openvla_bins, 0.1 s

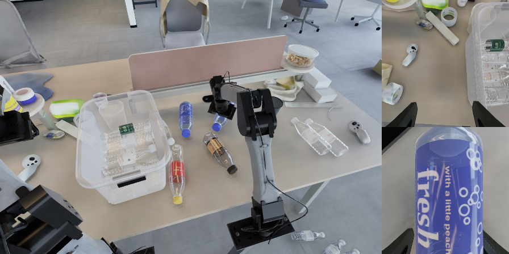R 162 -63 987, 19 33 92, 90 33 -30, 77. L -440 21 494, -17 18 97, 95 -24 21, 70. Camera 719, 0 -67 -74

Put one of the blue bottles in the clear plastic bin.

128 128 128 127 128 128 182 128 128 128 128 128 128 194
